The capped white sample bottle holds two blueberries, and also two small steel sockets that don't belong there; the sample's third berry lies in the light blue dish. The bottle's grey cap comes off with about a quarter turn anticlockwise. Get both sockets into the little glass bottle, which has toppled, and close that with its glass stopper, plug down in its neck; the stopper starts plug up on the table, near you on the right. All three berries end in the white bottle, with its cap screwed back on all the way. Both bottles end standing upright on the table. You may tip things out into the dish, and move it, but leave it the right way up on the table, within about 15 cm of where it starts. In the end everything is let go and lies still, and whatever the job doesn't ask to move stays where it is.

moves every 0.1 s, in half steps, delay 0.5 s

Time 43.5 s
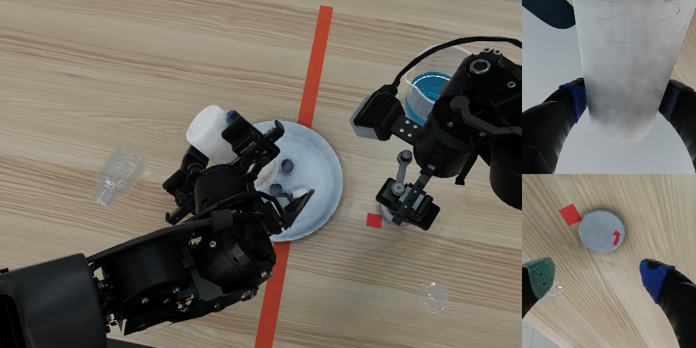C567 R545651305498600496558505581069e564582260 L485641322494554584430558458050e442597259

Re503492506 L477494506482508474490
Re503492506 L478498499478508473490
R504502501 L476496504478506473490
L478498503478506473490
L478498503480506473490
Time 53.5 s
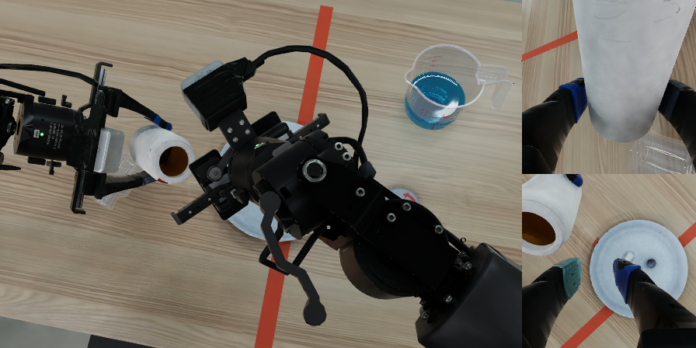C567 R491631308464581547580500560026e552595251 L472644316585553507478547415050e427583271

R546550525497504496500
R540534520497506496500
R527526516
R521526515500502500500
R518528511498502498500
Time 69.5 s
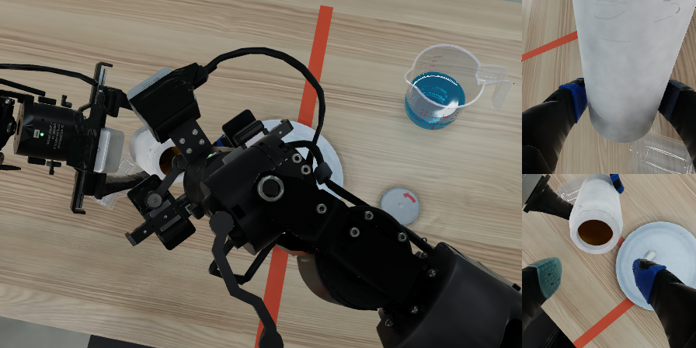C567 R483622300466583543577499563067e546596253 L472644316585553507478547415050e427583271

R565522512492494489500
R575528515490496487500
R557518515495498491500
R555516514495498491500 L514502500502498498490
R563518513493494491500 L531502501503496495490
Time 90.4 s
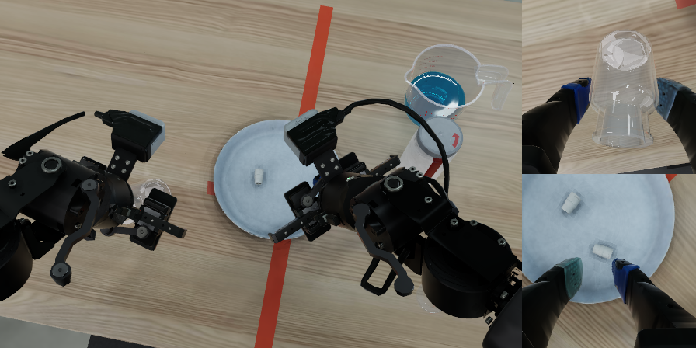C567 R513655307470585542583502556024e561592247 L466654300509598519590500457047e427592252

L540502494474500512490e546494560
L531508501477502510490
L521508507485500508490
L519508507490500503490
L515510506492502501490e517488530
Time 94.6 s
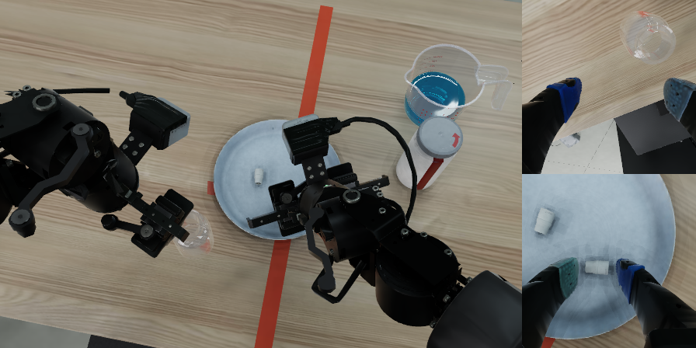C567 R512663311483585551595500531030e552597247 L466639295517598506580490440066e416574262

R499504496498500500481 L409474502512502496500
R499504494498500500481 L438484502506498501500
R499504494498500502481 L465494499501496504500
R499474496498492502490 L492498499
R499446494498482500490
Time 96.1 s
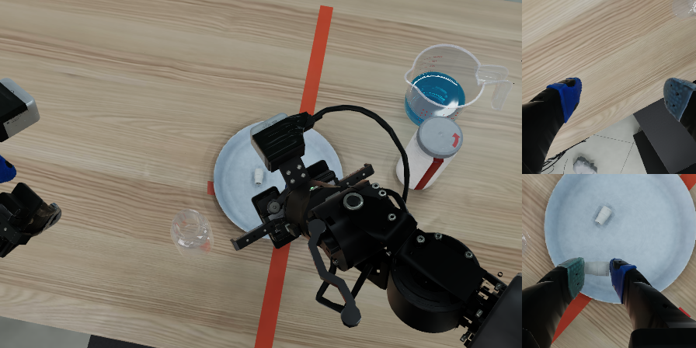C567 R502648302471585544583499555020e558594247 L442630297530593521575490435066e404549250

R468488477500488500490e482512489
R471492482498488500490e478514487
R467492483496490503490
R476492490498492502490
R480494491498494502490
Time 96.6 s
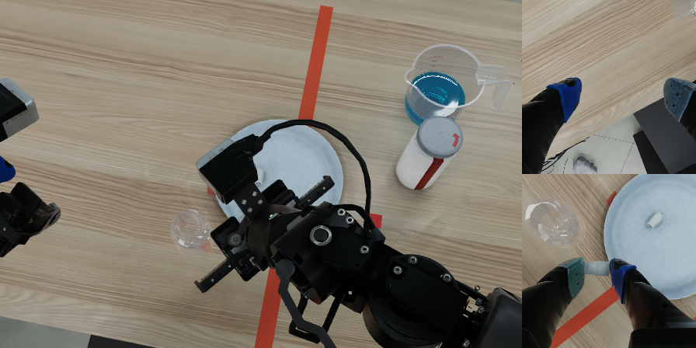C567 R491644293465585540574500567020e555596246 L441630297530593521575490435066e404549250

R485496492498494500490
R484496490498494500490
R485494492500492500490e484508490
R487496494500494500490e484508488
R489498494
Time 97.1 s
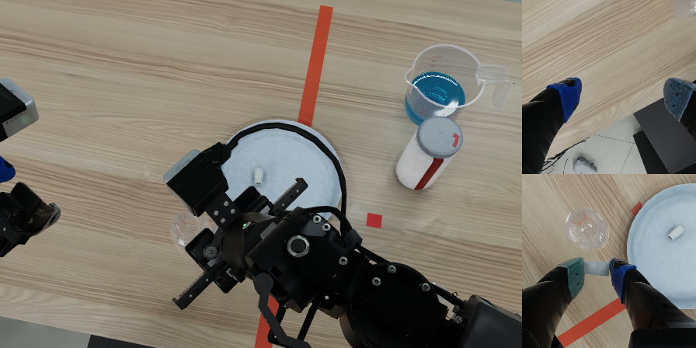C567 R486642290461585536569501572020e552597245 L441630297530593521575490435066e404549250

R495500495
hold
hold
hold
hold
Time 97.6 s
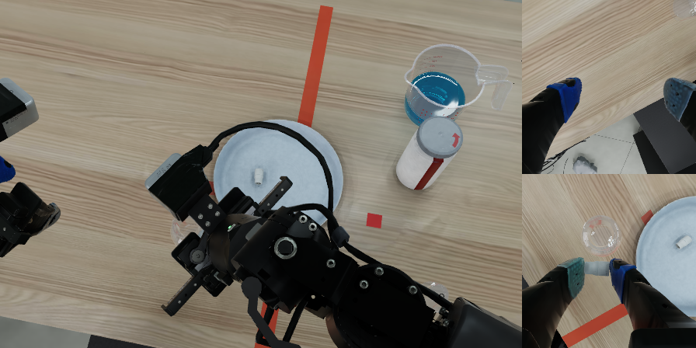C567 R483641289460585535566501575020e550598245 L441630297530593521575490435066e404549250

hold
hold
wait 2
R486504514
R472506529
R471508533
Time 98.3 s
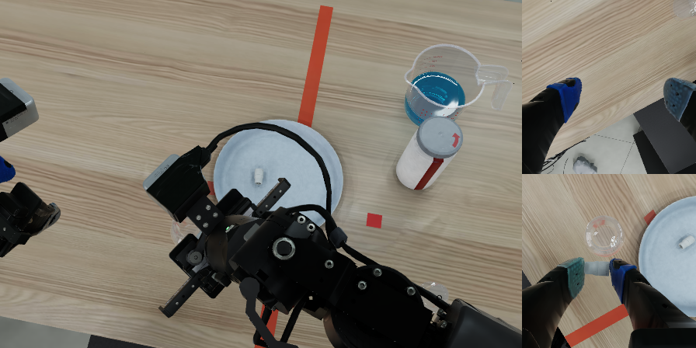C567 R482641289459585534566501575020e548598245 L441630297530593521575490435066e404549250

R474508530
R485514521
R494520511
R501514506
R500506502
R498498502502498500514
R498498502502498500513
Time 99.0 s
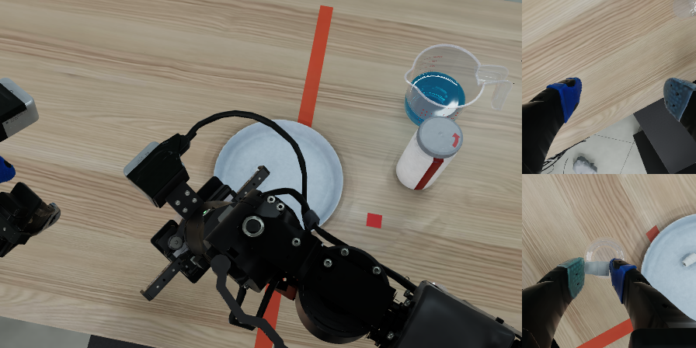C567 R477644294459585534566501575020e544599248 L441630297530593521575490435066e404549250

R498498502500500502511
hold
hold
hold
hold
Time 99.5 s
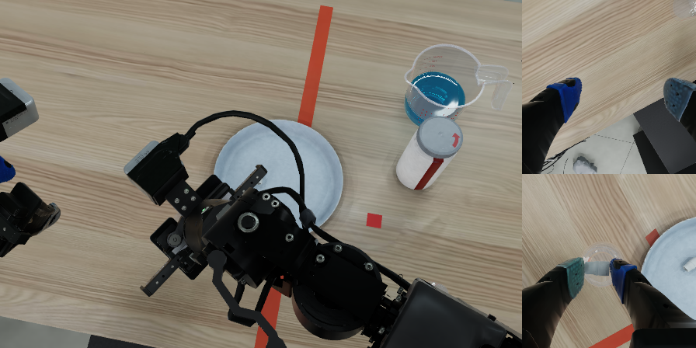C567 R477645294460585534566501575030e543599248 L441630297530593521575490435066e404549250

R503478506502514500500
R507456507502528498500
R517470518500534500495
R526496526499536504495
R544520536498538500500
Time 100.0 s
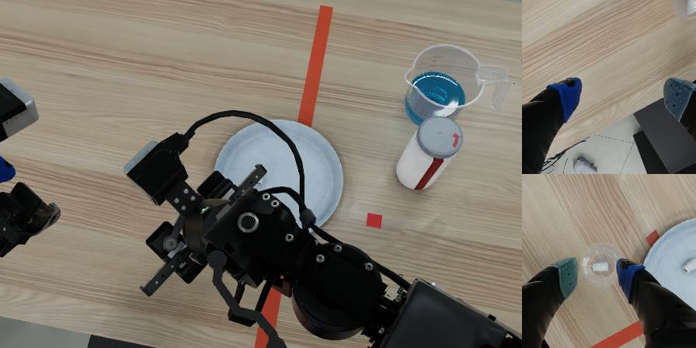C567 R477645295460585535567501574031e543599248 L441630297530593521575490435066e404549250

R550532539498538498500
R553534542500540498500
R553534540500538498500
R530520524498524500500
R525518518498520500500
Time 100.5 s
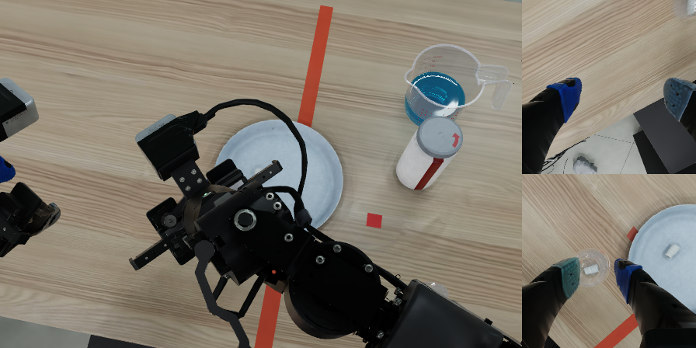C567 R483642301471585545586501552027e542599247 L441630297530593521575490435066e404549250

R526520522500522500500
R530522522498522500500
R518516511498516500500
R511514508498514500500e483504493
R507516507498514502500
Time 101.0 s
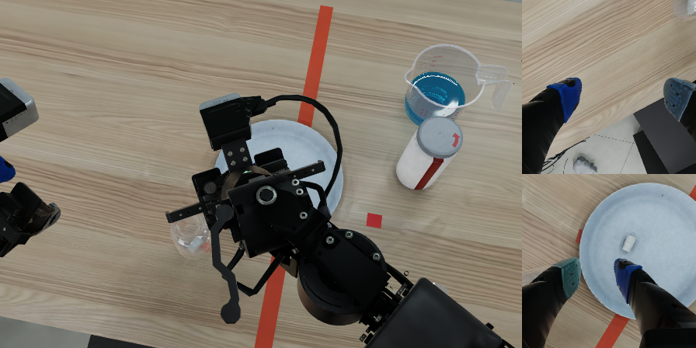C567 R493647310484584552596500529027e540600246 L441630297530593521575490435066e404549250

R507518503498512502500
R506518501498510500500
R507516503498512500500
R507516503498512500500
R507516503500510500500
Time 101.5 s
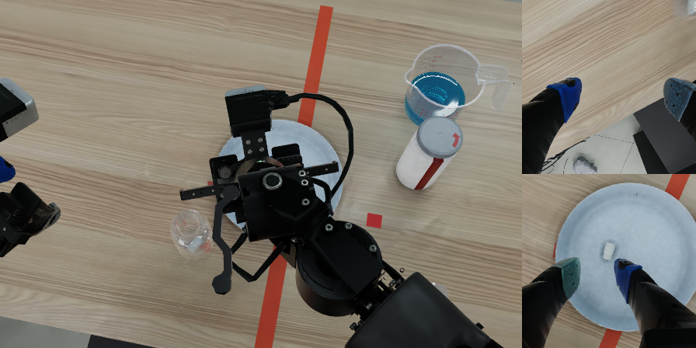C567 R497651313491584553599501516027e537600246 L441630297530593521575490435066e404549250

R504510499500506500500
R499506496
R499504496
R500504498
hold
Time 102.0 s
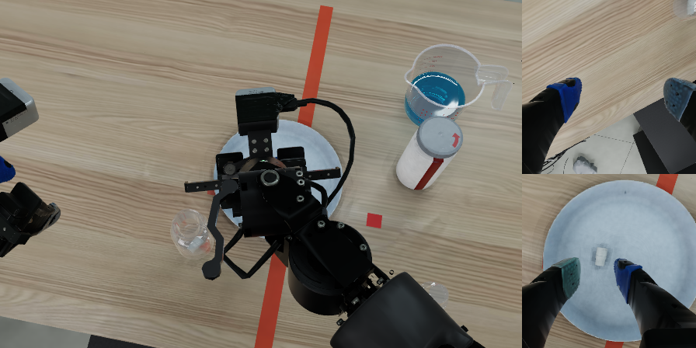C567 R499654315495584554600500509027e535600246 L441630297530593521575490435066e404549250

hold
hold
hold
R498522502498498500500
R497544507498494500500
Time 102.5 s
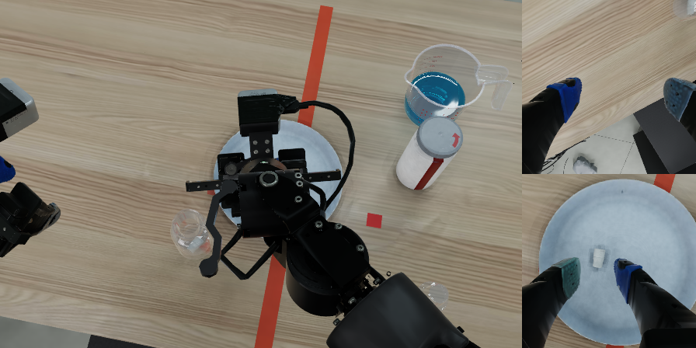C567 R499655315496584554600500508027e533600246 L441630297530593521575490435066e404549250

R499552504
R501544508500498498500
R501524506
R501506504
R502502500500500500473
R502502500500500500473
R502500500498500500486
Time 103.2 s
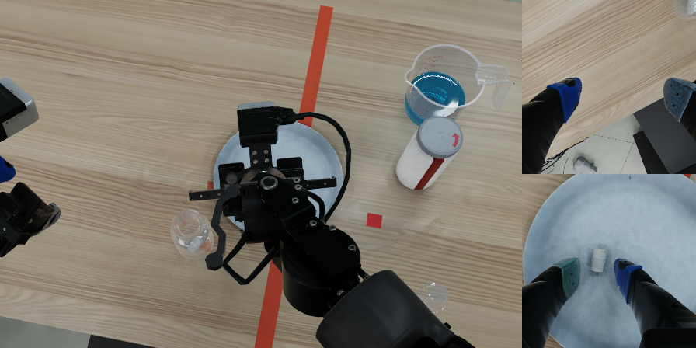C567 R498664315494585553599500511027e531600247 L441630297530593521575490435066e404549250

R502500500498500500490
R502502498498500500490
R502502498498500500490
R502472498500486500490
R500444498500474500490
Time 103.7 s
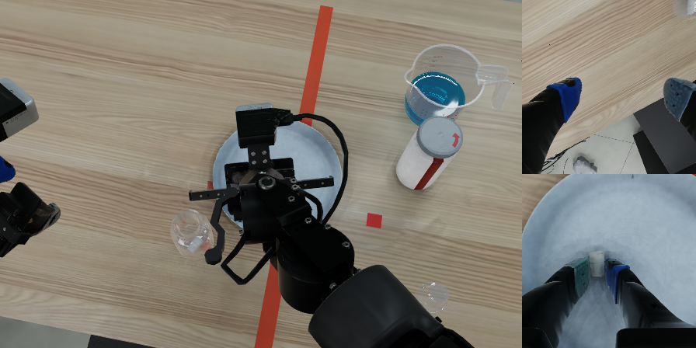C567 R498664316494584554599500511011e531600248 L441630297530593521575490435066e404549250

R496436488502466498490
R492442475502464498490
R483452456502462500490e557496491
R479462441502464498490e552496486
R487482457499476496490
R483482458500476498490
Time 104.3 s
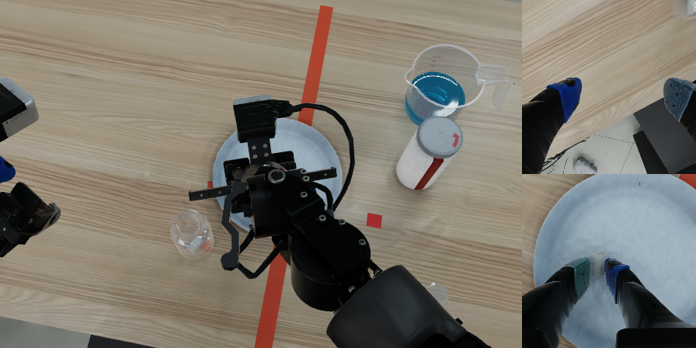C567 R497657315486585550597502524011e536600247 L441630297530593521575490435066e404549250

R480478446500472498490
R483482454500476500490
R486486460500480500490
R488488461500482498490
R486488462500480498490
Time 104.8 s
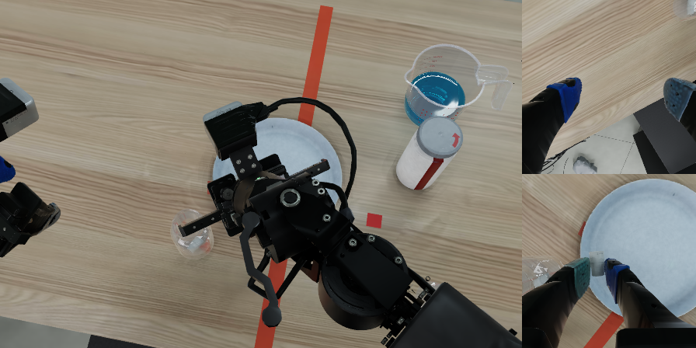C567 R492648305474585546588501548011e545599245 L441630297530593521575490435066e404549250

R489490467500484498490
R495494479500490498490
R492496485500488498490
R492496489500486498490
R490496489500486498490
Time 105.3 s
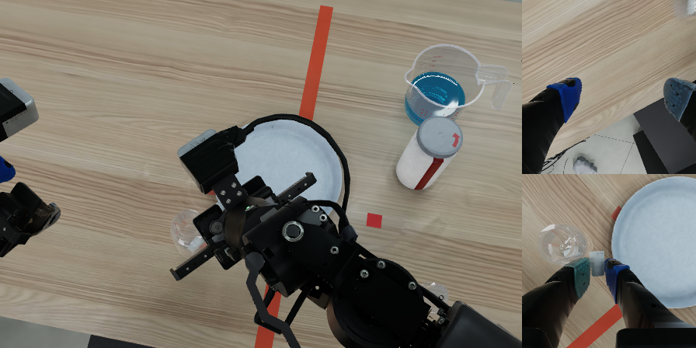C567 R487643294465584541577502564011e549599243 L441630297530593521575490435066e404549250

R491492495500488498490
R491492493500488498490
R489492496502488500490
R493494497502492500490
R498496498
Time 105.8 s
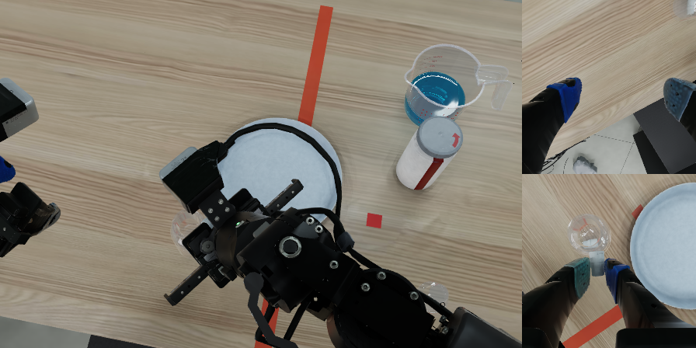C567 R485642291462584538571501570011e550599243 L441630297530593521575490435066e404549250

hold
hold
hold
hold
hold
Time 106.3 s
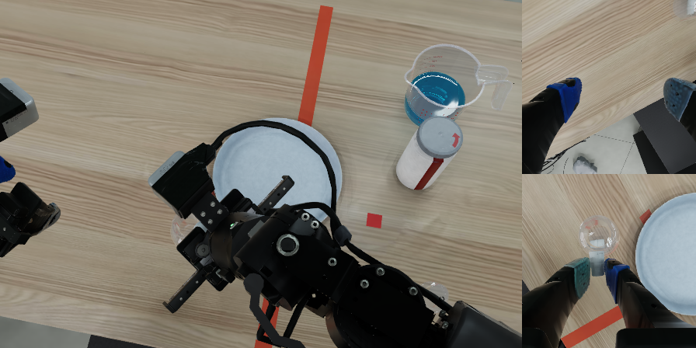C567 R483641290460585535566501575011e549599244 L441630297530593521575490435066e404549250

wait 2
R480506515
R462512528
R465518526
R480524513
R492520503
R498510498
R496502499500500500514
R496500499500500500513
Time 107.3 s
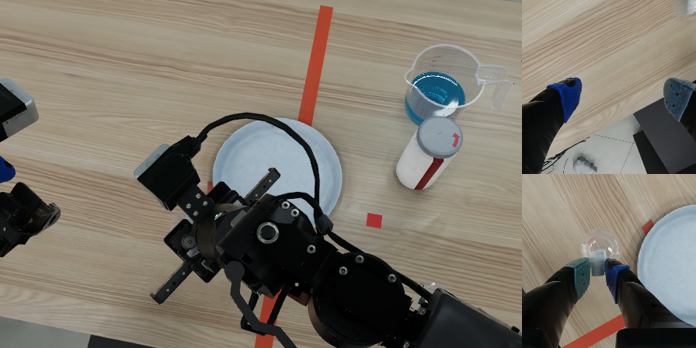C567 R478643294459584535566501575011e546599246 L441630297530593521575490435066e404549250

R496500499498500502510
hold
hold
hold
R508478497495498491528
